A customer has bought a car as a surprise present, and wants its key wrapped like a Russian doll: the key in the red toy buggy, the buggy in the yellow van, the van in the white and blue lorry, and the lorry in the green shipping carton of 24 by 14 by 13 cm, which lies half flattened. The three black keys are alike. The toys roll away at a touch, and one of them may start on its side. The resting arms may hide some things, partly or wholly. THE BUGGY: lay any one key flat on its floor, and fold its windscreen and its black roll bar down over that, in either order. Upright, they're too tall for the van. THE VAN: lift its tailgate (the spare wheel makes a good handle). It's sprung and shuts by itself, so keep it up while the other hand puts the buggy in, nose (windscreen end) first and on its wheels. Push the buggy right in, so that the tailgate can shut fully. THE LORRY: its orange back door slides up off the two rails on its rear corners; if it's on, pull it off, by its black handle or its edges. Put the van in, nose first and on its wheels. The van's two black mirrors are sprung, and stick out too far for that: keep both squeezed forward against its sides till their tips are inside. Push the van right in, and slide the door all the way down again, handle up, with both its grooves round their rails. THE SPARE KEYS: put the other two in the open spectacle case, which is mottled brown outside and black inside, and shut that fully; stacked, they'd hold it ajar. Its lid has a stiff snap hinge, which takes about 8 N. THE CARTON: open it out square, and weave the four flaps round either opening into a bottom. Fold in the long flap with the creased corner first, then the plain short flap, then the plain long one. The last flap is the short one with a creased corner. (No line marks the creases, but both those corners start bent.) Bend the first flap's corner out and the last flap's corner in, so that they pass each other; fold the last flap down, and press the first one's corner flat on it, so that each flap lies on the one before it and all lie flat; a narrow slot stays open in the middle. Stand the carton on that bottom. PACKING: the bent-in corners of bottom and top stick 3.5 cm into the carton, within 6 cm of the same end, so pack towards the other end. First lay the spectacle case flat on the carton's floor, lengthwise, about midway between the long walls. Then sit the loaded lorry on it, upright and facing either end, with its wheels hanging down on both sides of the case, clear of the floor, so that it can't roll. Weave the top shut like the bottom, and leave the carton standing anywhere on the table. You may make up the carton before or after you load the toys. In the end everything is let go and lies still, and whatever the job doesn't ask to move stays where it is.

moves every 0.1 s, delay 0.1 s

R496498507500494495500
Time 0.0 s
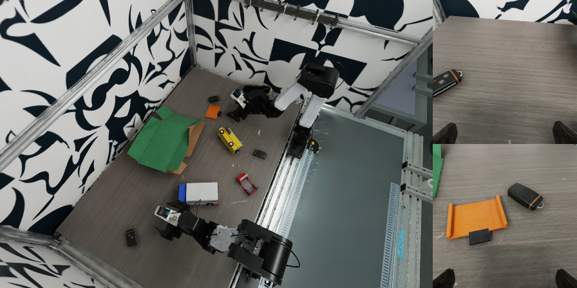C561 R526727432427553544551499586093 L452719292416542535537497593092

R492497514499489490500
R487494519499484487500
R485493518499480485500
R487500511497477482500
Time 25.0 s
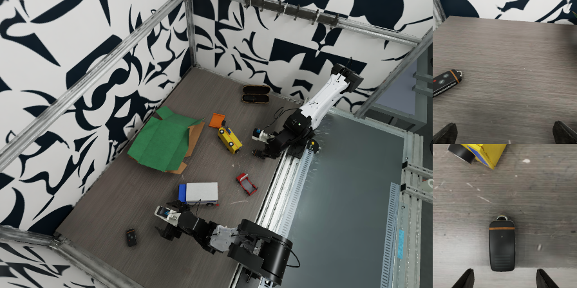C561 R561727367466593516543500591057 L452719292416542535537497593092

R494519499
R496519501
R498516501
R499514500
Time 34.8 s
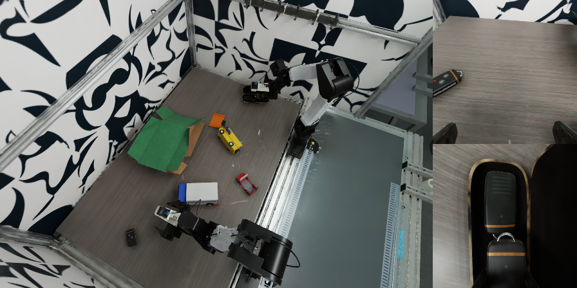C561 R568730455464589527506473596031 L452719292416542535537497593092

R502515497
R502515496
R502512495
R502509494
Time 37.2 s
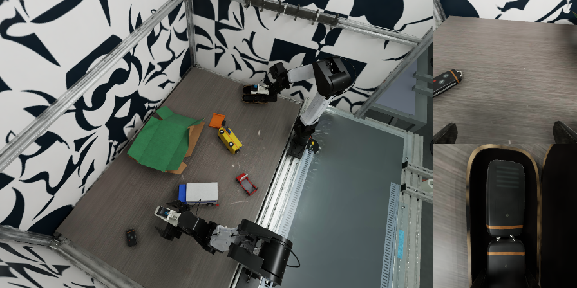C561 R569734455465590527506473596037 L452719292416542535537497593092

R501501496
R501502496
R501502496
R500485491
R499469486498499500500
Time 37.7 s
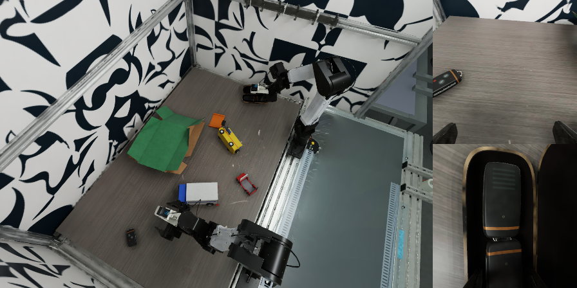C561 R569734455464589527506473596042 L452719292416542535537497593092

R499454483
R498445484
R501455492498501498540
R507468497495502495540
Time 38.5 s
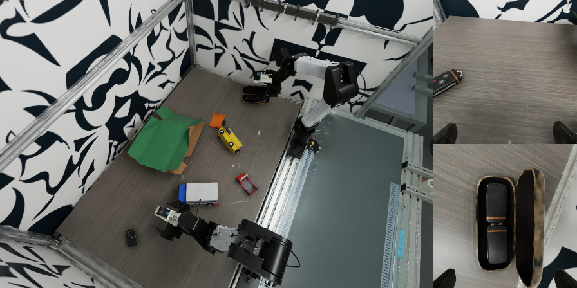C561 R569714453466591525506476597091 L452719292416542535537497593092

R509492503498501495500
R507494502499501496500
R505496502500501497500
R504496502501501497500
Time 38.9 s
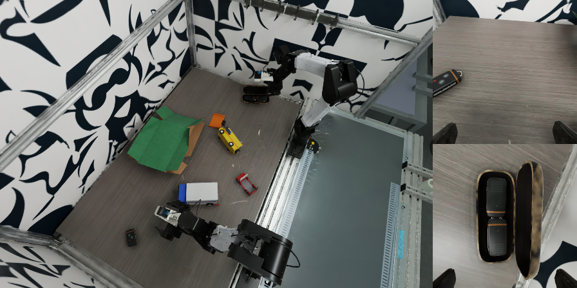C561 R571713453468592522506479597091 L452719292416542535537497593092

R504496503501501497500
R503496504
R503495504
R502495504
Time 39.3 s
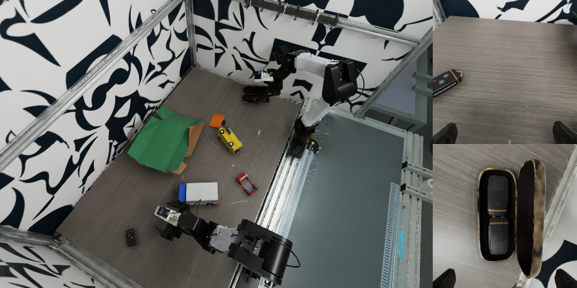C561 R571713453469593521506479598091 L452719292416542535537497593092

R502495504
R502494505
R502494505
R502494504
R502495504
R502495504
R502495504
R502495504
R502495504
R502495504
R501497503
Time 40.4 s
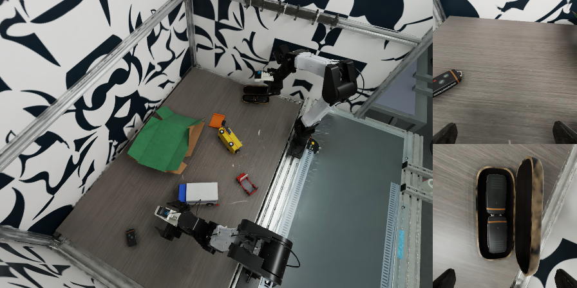C561 R572712453470593522506479597091 L452719292416542535537497593092

hold
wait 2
R499503500
R497506500
R496509500
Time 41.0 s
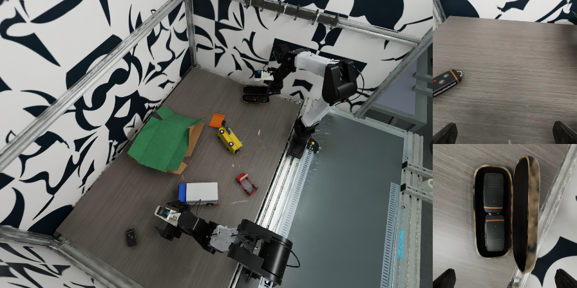C561 R572712454471593523506478597091 L452719292416542535537497593092

R496511500
R494518501
R492525501
R491530501
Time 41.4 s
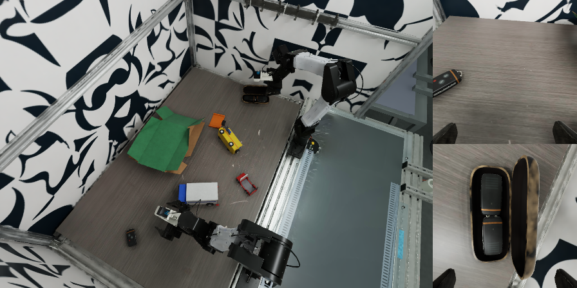C561 R571714455471593523506477597091 L452719292416542535537497593092

R490531502
R490528502
R491524503
R492519502502501502500
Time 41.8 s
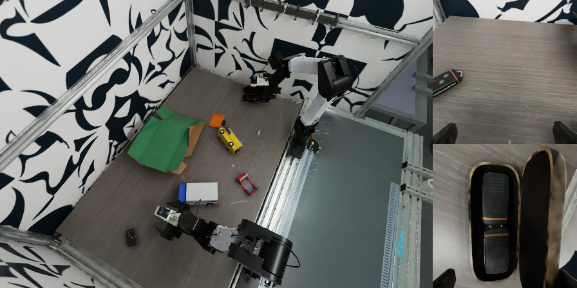C561 R569723455472594521505479598091 L452719292416542535537497593092

R493516502502501502500
R494515500
R494514500
R496513498
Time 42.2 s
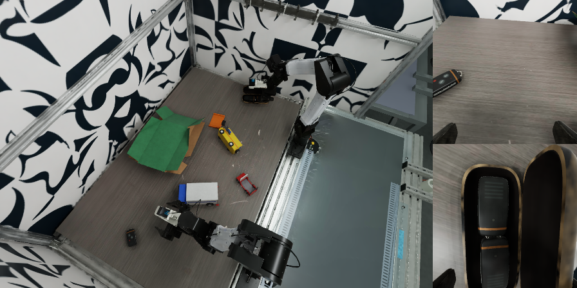C561 R567727456471593523506478597091 L452719292416542535537497593092

R496513498
R496513498
R496514498
R497512497
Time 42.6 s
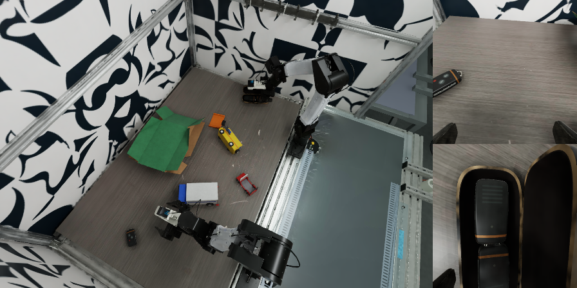C561 R566730457471593524506477597091 L452719292416542535537497593092

R499509496
R499506496
R499506495
R499506495
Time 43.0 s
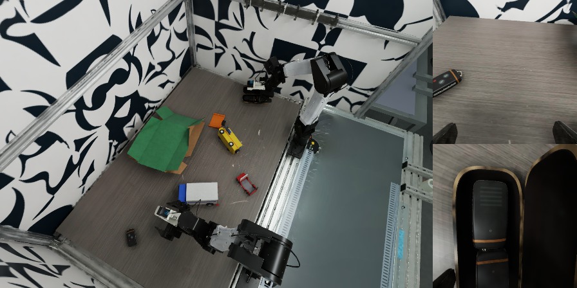C561 R566731457471593524506477597091 L452719292416542535537497593092

R500506495
R500506495
R500506495
R500506495
R500506495
R499505496
R499503497
R500502498
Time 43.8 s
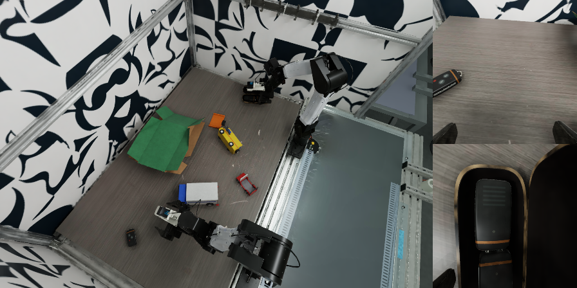C561 R566732457471593524506477597092 L452719292416542535537497593092

R500501498
R500501498
R500501498
R500501498
R500501498
R500501498
R500501498
R500501498
R500501498
R501501498
R501501498
R501501498
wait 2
R500500499504500499500
R500499500508500499500
R500497501512501499500
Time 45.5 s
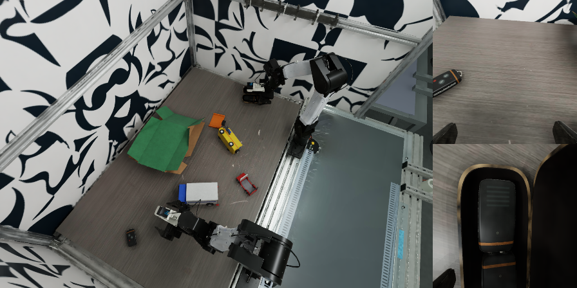C561 R566733455471593524506477597092 L452719292416542535537497593092

R499491505517501500500
R498489506518501500500
R498489507519501500500
R498490508519501500500
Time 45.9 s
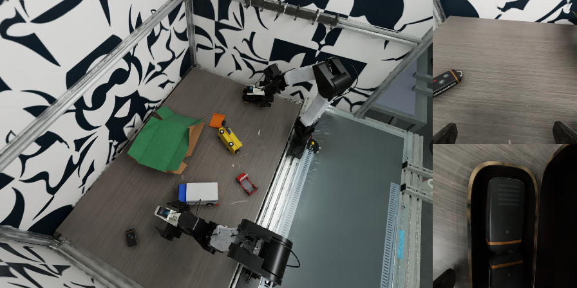C561 R566733454472589536505464593092 L452719292416542535537497593092

R498490508520502500500
R499490508520502500500
R499490508520502500500
R500492508515502500500
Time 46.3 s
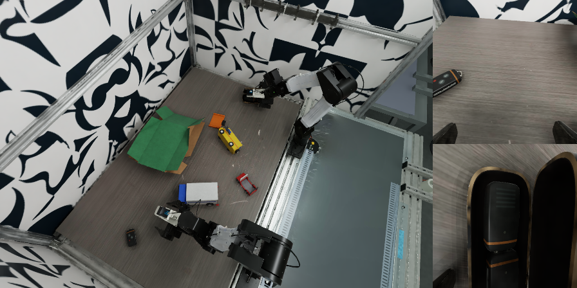C561 R565731454472582550504449586092 L452719292416542535537497593092

R501493508510502500500
R501495507506502500500
R501495506504502500500
R501498503503501500482
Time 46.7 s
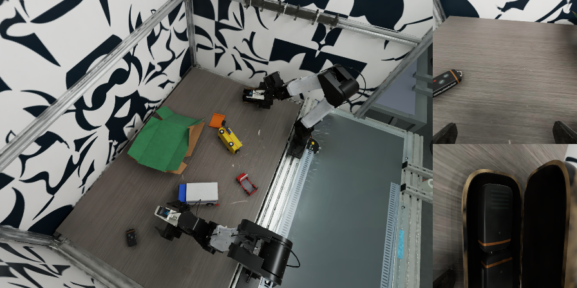C561 R565730454473578557505442581092 L452719292416542535537497593092

R500500500503501500482
R501503496502501500470
R500505494501501500477
R500502498501501501489
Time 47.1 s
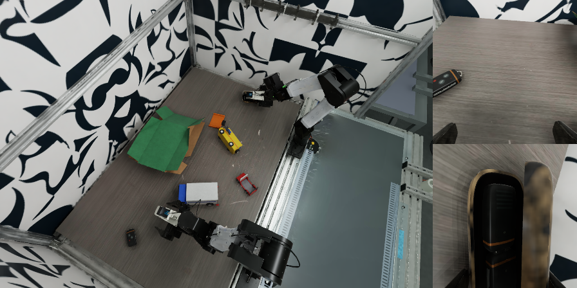C561 R565731453473577557504441581061 L452719292416542535537497593092

R499498501503502502500
R498497502504502502500
R498497502503501502500
R498497502503501501500
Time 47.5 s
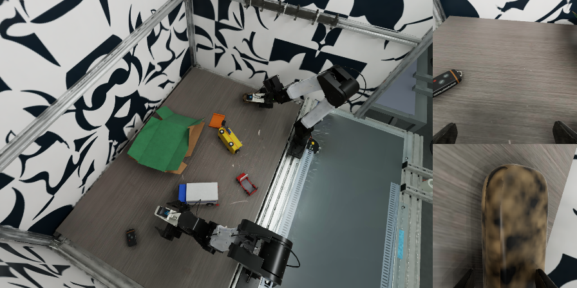C561 R565733451474578557504442581055 L452719292416542535537497593092

R499497502
R499497502
R499497503
R499497503
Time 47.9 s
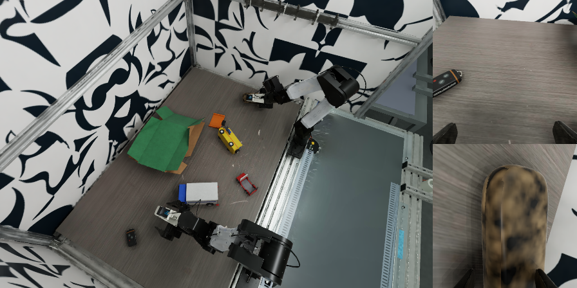C561 R565733451474577558504441580055 L452719292416542535537497593092

R499497502
R499497502
R499497502
R499497502
R499497502
R499497502
R499497502501501502519
R499497502501500501519
R499499500499500501511
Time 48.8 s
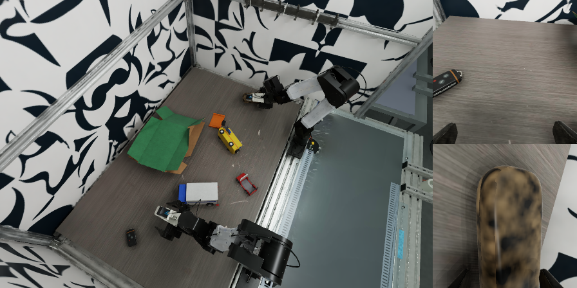C561 R565731452474575560506439579068 L452719292416542535537497593092

R500503498
R500503497
R500503497
R503489493 L511484506499496495500
R505475488 L522469512498492490500
R506466486 L531462517498490488500
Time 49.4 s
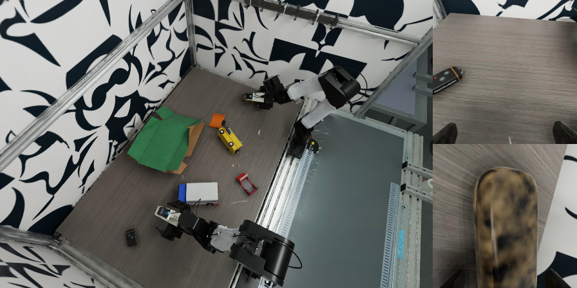C561 R566730451474576560506439579074 L454718293417544534537497593092

R503461489 L534470514497487486500
R503467491 L535497502493486481500
R505475492497502499500 L539513498491485479500
R507478494495505500500 L540509498491485482500
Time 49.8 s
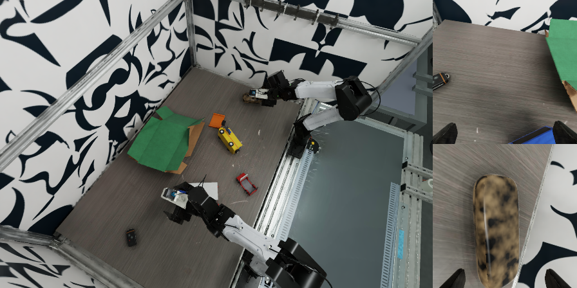C561 R567720448472575560506439579074 L463703303419550531532492594092

R507479497495506501500 L538501501493485486500
R506481502494509503500 L537497502494485488500
R507485505493512504500 L537498502495484488500
R506488507492513505500 L536503501494485488500
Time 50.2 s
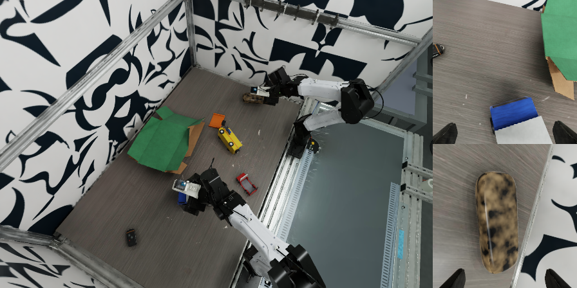C561 R568716446475579557510444582074 L475702309425562524524492597092

R507490508491515505500 L537508501493484488500
R507491508491516506500 L537509500492483488500
R505490508492515506500 L535509499492484489500
R506489509491516507500 L533513498492483488500
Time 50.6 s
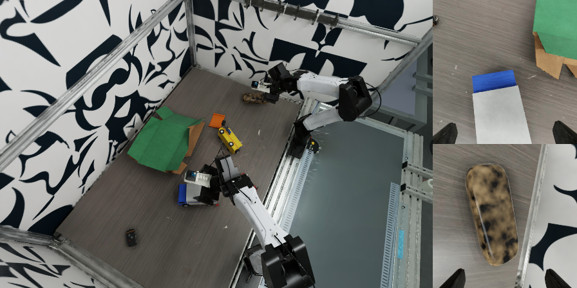C561 R571715447480583553524452584074 L487703316432571516514492599092

R506489509490516507500 L529517495492483487500
R505489508492514506500 L523517493492485489500
R505490507491515506500 L515511489494489493500
R506490507489517507500 L509505486495493496500
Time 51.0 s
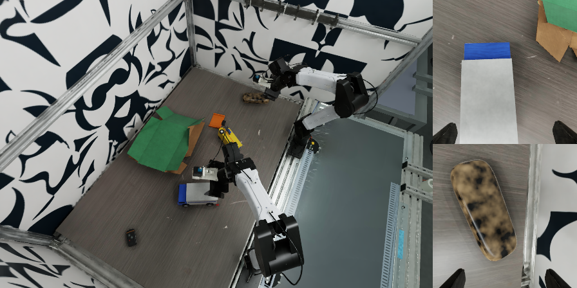C561 R572714449484587547539461584074 L495707320439579505501494600092

R508489509487520508500 L505501488495496498500
R508489509487521508500 L504500491496498499500
R508490508486521508500 L503500492496498499500
R508491506486521508500 L503500493496499499500
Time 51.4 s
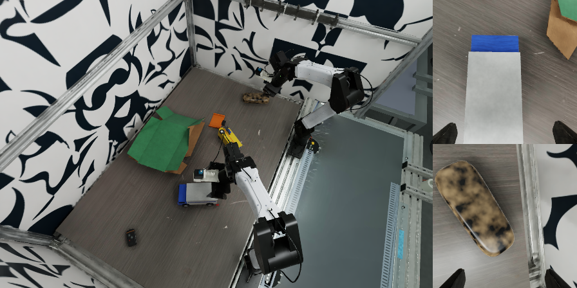C561 R575712452487590541554472579074 L496708318441580503497495600092

R508491506487520508500 L503500493496499499500
R507491504488518508500 L503500493495500499500
R505491504490515507500 L503499493495500499500
R505492504490514506500 L503499493495500499500
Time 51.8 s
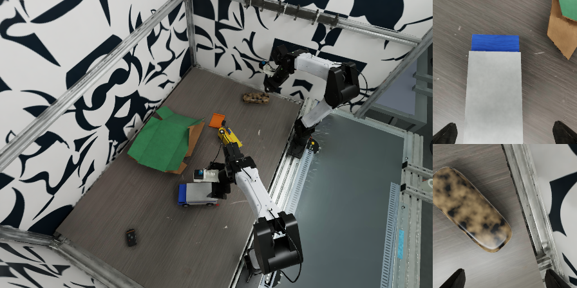C561 R577711454488594531572487568074 L496708318441581502497494600092

R504492504491513506500 L502499494496500499500
R504492504492512505500 L502500494496500500500
R504492504493510505500 L502500494496500500500
R503493503495507503500 L502500493496500500500
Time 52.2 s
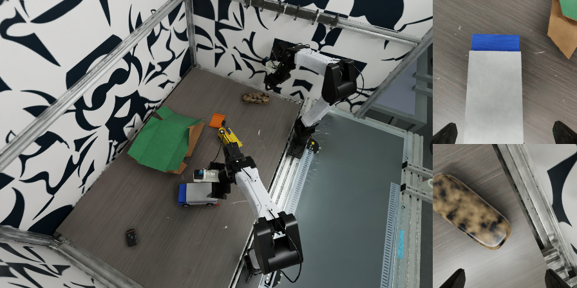C561 R579710455487596524580496559074 L496708318441581502497495600092

R502494503497504502500 L502500493496500500500
R500494502498502502500 L502500494496500500500
R500494503 L502500493496500500500
R500494504 L502500493496500500500
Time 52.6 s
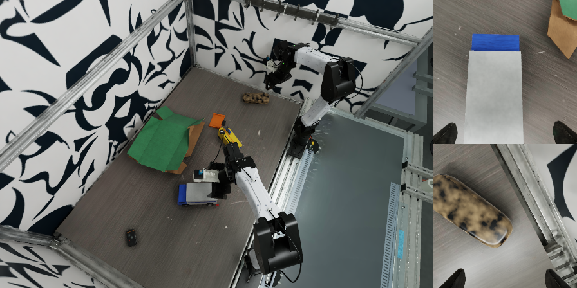C561 R579710454487597521583499556074 L496708318441581502497495600092

R501494505 L502500494496500500500
R501493505 L502500494496500500500
R501494505 L502499493496500500500
R501493505 L502499493496500500500
R500494505 L502500494496500500500
R500494505 L502500493496500500500
R501493505 L502499494496500500500
R501493505 L502500494496500500500
R500493505 L502500494496500500500
R500493505 L502500493496500500500
R500493505 L502500493496500500500
R500493505 L502499493496500500500
R500493505 L502499494496500500500
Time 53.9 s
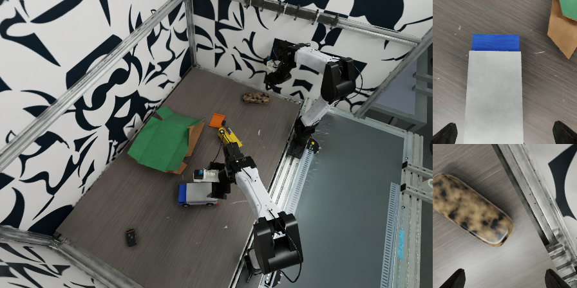C561 R579710454487597521583500556074 L496708318441581502497495600092

R501495504 L502500493496500500500
R501498502 L502500493496500500500
L502500493496500500500
L502500493496500500500
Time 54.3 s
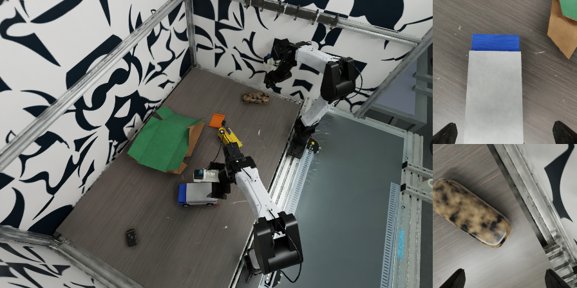C561 R579708455486597521583500555074 L497708318441581502497495600092

L502500494496500500500
L502500494496500500500
L501499495496499500500
L501499496497499500500
L500499497
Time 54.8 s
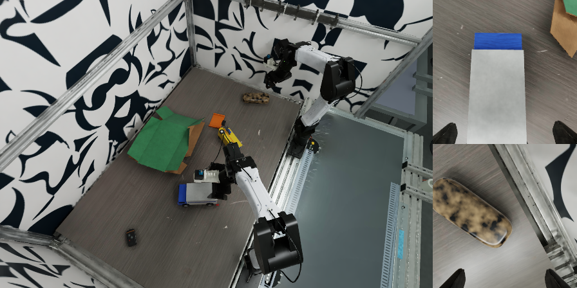C561 R579708455486597521583500555074 L497709318441581501497496600092

L500499497
L500499497
L494505496
L487511494
L483516494
L481521492497500500500
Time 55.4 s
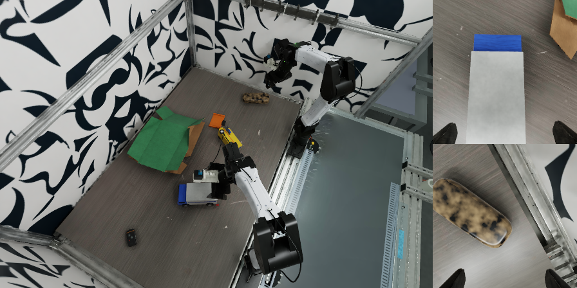C561 R579708455486597521584500555074 L495709317441581501496496600092

L483522494
L485522496
L488521497
L490520498
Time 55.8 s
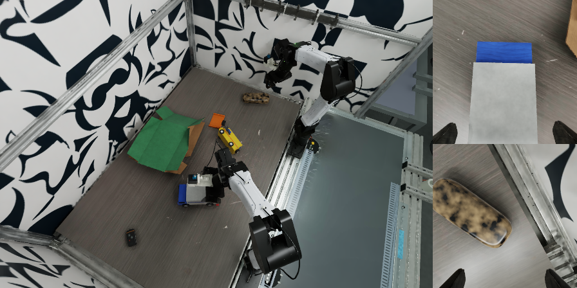C561 R579708455486597521583500555074 L490714315441581500495497600092

L493515498
L494515498
L495514497
L496515496
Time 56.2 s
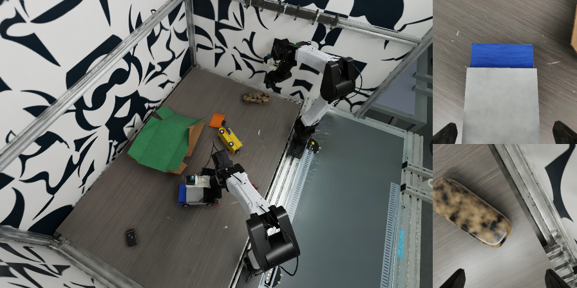C561 R579708455486597521583500555074 L488718316440580501496496600092

L496516495
L496516496
L496516495
L496513495
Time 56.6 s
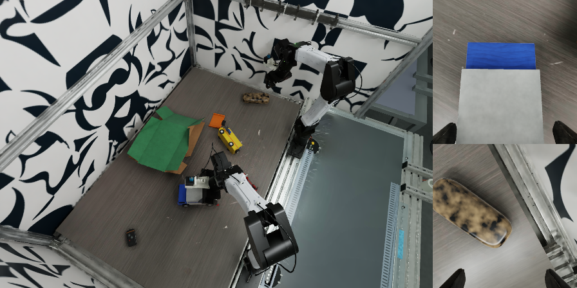C561 R579708455486597521583500555074 L487720316440580501496496600092

L497510495
L498508495
L499508495
L499508494497500499500
